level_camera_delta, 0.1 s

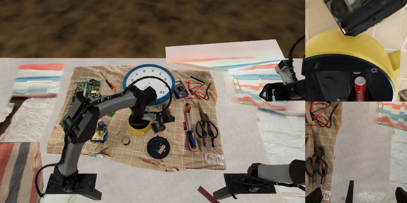R 481 563 418, 0 88 47, 100 -2 3, 93. L -68 835 429, -2 100 -2, -5 -2 -100, 11. Camera 876, 0 83 56, 100 -1 0

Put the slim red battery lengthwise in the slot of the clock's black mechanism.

R500500500 L503498503500500500489
